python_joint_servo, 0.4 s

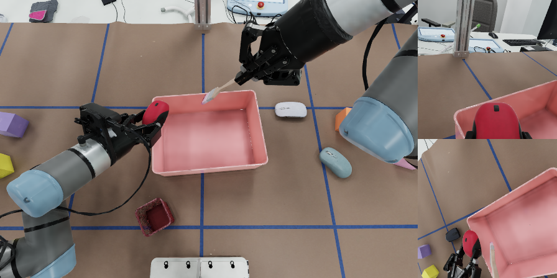R joints 48 -55 111 -75 132 98, 473 -86 351, 7 52 -85, -38 -77 -51, 6. L joints -21 -109 -95 -156 -64 -49, 485 127 154, 72 -48 -51, -45 -87 19, 56. Camera 228 -18 684, 34 -1 -94, -1 -100 1
right.servo_j([0.844, -0.964, 1.943, -1.313, 2.306, 1.717])
right.gripper.move(0.006)
left.servo_j([-0.367, -1.907, -1.652, -2.721, -1.115, -0.858])
left.gripper.move(0.056)

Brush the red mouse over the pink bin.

right.gripper.move(0.000)
left.servo_j([-0.522, -1.611, -1.651, -2.963, -1.479, -0.603])
left.gripper.move(0.016)
